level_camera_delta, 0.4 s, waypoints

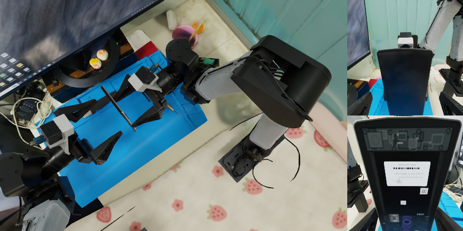R -117 536 155, -77 0 -64, -64 3 77, 79. L -155 490 123, 76 0 65, 65 0 -76, 95. Camera 868, 0 97 26, 100 0 0

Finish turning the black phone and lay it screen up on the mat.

R500500500501500500486 L506502507499500500500
